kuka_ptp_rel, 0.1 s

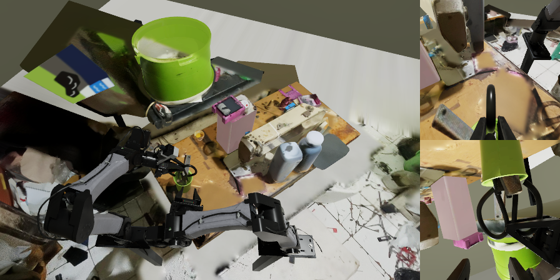R joints 95 114 92 -76 69 -67, 125 61 190, 93 2 -37, 6 98 20, 40. L joints -15 74 45 -29 64 54, 222 99 183, 0 -92 -39, -100 0 2, 13. Camera -190 -31 993, 55 3 -83, 5 -100 0

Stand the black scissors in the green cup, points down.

R: GRIP(40.0)
L: PTP_REL {A1 -0.07, A2 -0.02, A3 -0.69, A4 0.71, A5 -0.09, A6 -0.27}
L: GRIP(0.0)
